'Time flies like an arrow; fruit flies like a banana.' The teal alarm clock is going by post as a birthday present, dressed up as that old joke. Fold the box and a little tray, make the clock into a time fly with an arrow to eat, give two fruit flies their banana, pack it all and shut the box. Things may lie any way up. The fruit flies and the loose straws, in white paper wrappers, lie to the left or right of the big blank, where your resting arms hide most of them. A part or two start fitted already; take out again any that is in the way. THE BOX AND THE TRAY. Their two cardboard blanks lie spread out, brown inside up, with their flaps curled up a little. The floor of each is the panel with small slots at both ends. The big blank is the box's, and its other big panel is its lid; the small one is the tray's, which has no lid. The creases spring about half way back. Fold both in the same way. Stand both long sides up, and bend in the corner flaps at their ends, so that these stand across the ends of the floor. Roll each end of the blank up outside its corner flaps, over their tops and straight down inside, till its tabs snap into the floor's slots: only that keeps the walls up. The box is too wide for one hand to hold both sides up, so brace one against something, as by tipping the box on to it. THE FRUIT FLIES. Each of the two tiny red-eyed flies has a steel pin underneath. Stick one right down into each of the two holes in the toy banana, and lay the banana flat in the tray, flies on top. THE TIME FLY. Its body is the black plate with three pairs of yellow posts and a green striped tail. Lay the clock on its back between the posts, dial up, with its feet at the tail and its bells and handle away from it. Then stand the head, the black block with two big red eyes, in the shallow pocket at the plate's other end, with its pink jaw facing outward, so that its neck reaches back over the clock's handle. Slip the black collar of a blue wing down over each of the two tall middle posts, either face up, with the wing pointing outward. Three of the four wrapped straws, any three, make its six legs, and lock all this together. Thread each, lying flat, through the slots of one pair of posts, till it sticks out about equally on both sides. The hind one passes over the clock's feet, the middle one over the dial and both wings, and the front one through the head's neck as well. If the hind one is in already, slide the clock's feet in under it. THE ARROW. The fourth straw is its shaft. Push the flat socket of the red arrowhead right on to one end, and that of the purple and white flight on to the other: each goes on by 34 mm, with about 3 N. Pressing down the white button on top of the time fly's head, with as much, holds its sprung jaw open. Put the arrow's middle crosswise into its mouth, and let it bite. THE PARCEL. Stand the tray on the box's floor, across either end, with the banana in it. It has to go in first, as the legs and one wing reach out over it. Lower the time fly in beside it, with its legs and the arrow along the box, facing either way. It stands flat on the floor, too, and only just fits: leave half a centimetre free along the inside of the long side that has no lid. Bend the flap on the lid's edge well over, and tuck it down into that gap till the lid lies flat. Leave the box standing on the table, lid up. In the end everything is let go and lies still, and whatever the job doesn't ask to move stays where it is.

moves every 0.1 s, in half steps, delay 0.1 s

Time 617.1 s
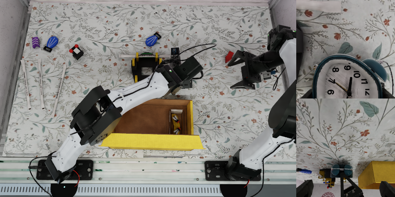C572 R578696338448586499500499400091 L530710342519587546598481495072

L504492501503500499491
L504492501503500499491
L503492503
L503492503
L503492503
L503492503
L502492505
L500492504
L500492504
L503494503
L503494503
L503492503
L500494504
L500494504
L500446504
L501398503
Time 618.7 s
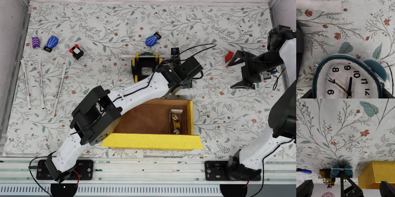C572 R578696338448586499500499400091 L530710342519587546598482495072

L500354504503502499490
L499332504503506497490
L478364502498520506490
L458406499494534515490
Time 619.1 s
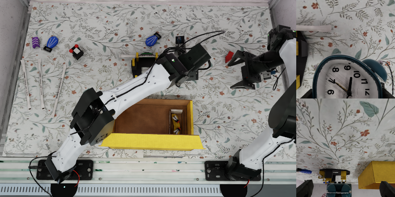C572 R578696338448586499500499400091 L533691343521586547598480493072

L444454502490544522490
L443476504489550524490
L453476506491556518490
L464474505495560513490
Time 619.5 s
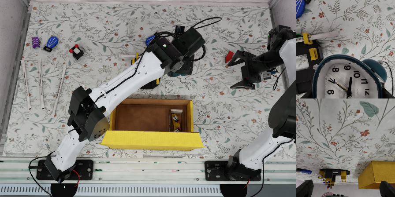C572 R578696338448586499500499400091 L525684345520590539596489476072

L470478506496562509490
L471478504495562507490
L473472505499562504490
L472470506500562500490
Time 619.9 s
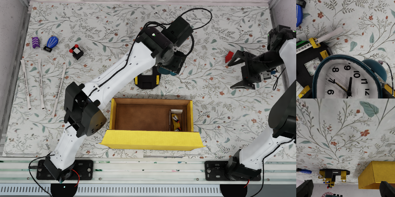C572 R578696338448586499500499400091 L519684347522593529587495451072

L473472505501564498490
L473470505501564496490
L473468503503564493490
L476464502504564489490
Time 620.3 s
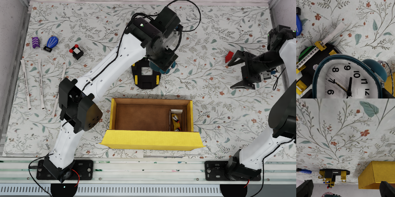C572 R578696338448586499500499400091 L513684349526595520570496429072

L475464499505564487490
L474462496506564485490
L472462494509564482490
L471460491510564480490
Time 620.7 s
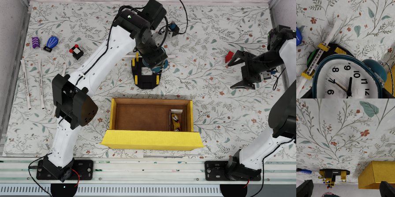C572 R578696338448586499500499400091 L508684351530594513551495414072

L469460486512564479490
L470454484514564475490
L472472483514562473490
L479488488515560471490
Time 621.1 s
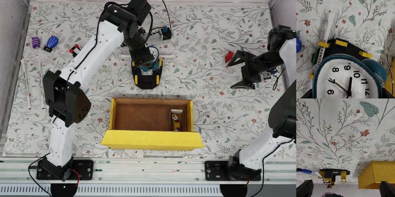C572 R578696338448586499500499400091 L500685352537593504522495403072

L493488489514546475490
L510492497513530477490
L522488500512520479490
L523492500508512479490
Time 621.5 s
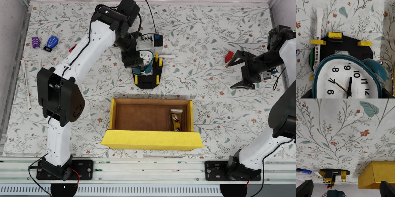C572 R578696338448586499500499400091 L496690352541591498503497400072

L522488500507508481490
L521486501506506483490
L520488499505506482490
L520486499504504484490
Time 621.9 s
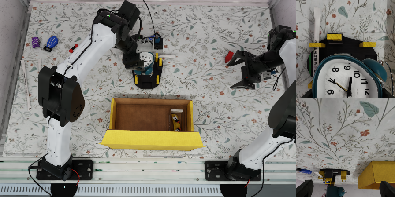C572 R578696338448586499500499400091 L497693352543590499501499400072

L518490498502504484490
L518490498501504485490
L517490496501504485490
L515488495501504485490
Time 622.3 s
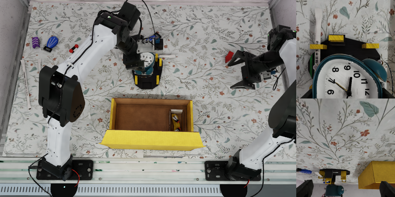C572 R578696338448586499500499400091 L497695353543590500500500400072

L514486492499504487490
L515480493499504487490
L514480492499504487490
L514480492499504487490
L514480492499504487490
L514480492499504487490
L514480492499504487490
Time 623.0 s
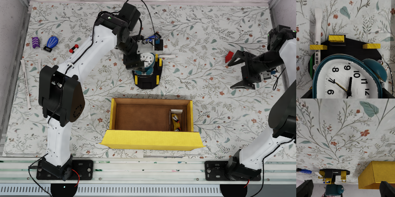C572 R578696338448586499500499400091 L497695353544590500499500400072

L513482494500502489490
L508484497499502491490
L503486497500500494490
L503488499
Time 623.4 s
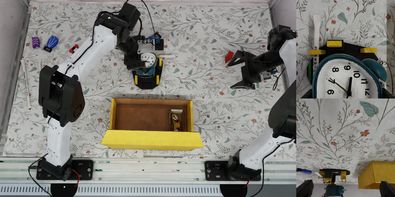C572 R578696338448586499500499400091 L499695353547588499498499400072

L500488500
L500488500
L500488500
L500488500
L500488500
L500490500
L498490499
L498490499
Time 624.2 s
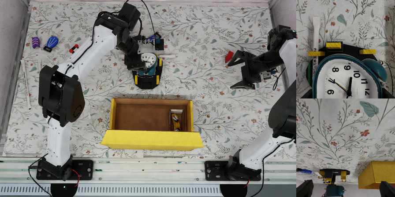C572 R578696338448586499500499400091 L499695352548588498498499400072

L497490501
L499490502
L497490501
L499490502
L499490502
L497490501
L499490502
L499490502
L497490501
L497490501
L499490502
L499490502
L497490501
L497490501
L499490502
L499490502
L497490501
L497490501
L499490502
L499490502
L499490502
L499490502
L499490502
L501496503
L503504503
L506510502
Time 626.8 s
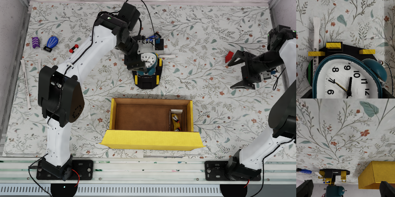C572 R578696338448586499500499400091 L499694352549587498498499400072

L506518502
L506522502
L507524503
L507520503
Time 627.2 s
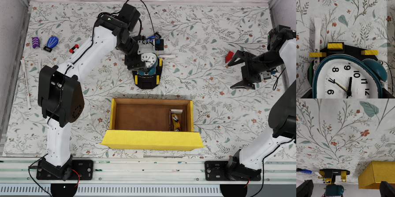C572 R578696338448586499500499400091 L500695353549587499498501400072

L506520500
L504518500
L503518497
L503518497
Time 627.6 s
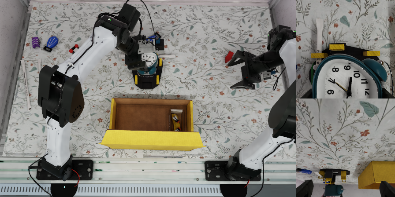C572 R578696338448586499500499400091 L500695354550587500498502400072

L503518497
L503518497
L503520497
L503520497
L503518497
L504518495
L504518495
L503518497
L501518496
L503518497
L504518495
L504518495
L503518497
L503518497
L503518497
L503518497
L503518497
L501518496
L501518498
L501522498
L501528498
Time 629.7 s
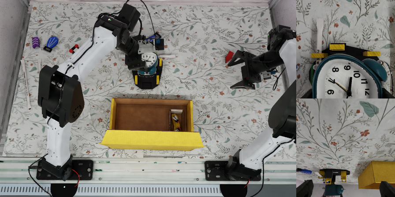C572 R578696338448586499500499400091 L500695354550587500498501400072

L501534498
L501538498
L502540501
L502542501
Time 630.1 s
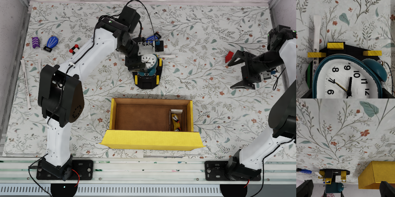C572 R578696338448586499500499400091 L500698353549587500499501400072

L502544501
L504544501
L503544503
L503540503
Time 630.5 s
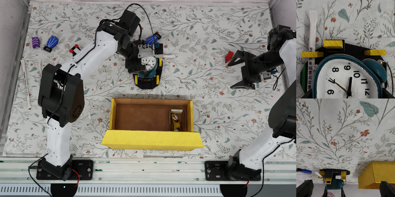C572 R578696338448586499500499400091 L500702353550587500499501400072

L502538501
L502538501
L502538501
L502538501
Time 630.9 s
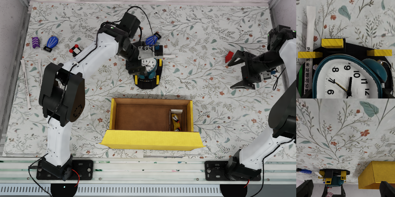C572 R578696338448586499500499400091 L500705353550587500499501400072

L501534498
L501528498
L501522498
L501520498
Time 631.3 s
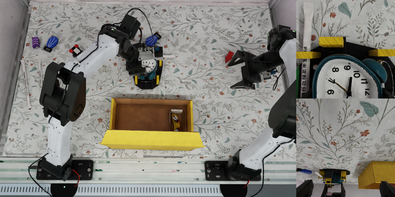C572 R578696338448586499500499400091 L500707353550587501499501400072

L501520498
L501520496
L500520496
L500520496
L500520496
L500520496
L500520496
L500518496
L501514498
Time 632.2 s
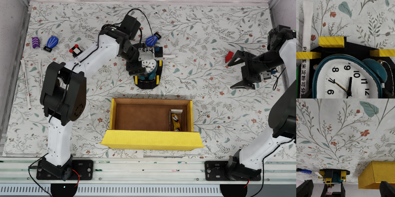C572 R578696338448586499500499400091 L500709353550587500499501400072

L501506498
L503504499
L501504498
L500504500
L503504499
L503504499
L501504498
L501504498
L501504498
L501504498
L500502504
L498500510
L499500515
L500498517
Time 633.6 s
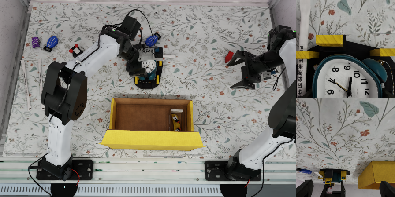C572 R578696338448586499500499400091 L500709353549587499499500400072

L500498522
L500498522
L500498523
L499498521
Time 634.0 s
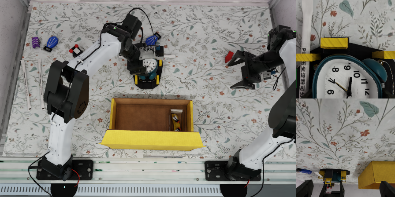C572 R578696338448586499500499400091 L501709354549587498499498400072

L499498521
L497498518506502500490
L495498518506502500490
L495498518506502500490
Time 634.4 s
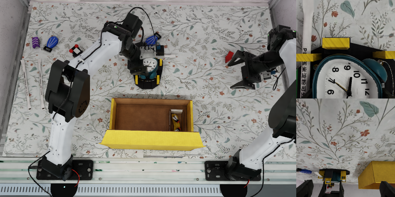C572 R578696338448586499500499400091 L501709355549587497499498400072

L495498518506502500490
L495498518506502500490
L495498518506502500490
L495498518506502500490
L496498516506502500490
L495498513
L496498511
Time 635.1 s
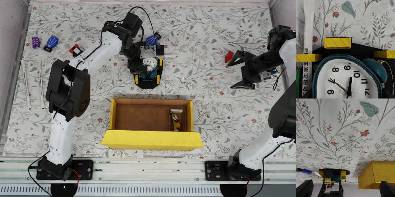C572 R578696338448586499500499400091 L501709356549587497498498400072

L496498509
L496498509
L496498509
L496498509
L496500509
L496500509
L496500509
L496498509
L496498509
L496500509
L495500507
